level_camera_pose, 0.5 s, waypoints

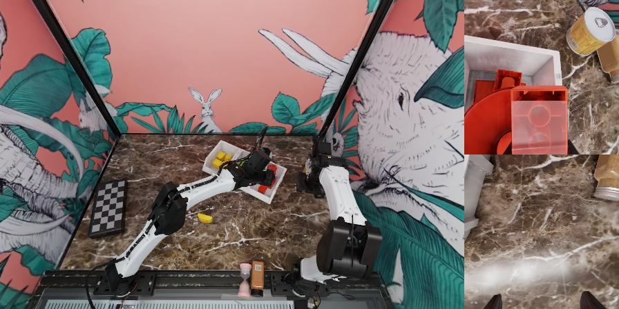R 295 724 416, 5 97 23, 98 -1 -18, 55. L 168 765 504, 60 68 43, 78 -38 -50, 31. Camera 887, 1 77 63, 100 -1 0
R574681354505597523598499482055 L542691376560568543578462450031

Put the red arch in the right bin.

R574681354504597523599499483055 L543700378559570541577466446000
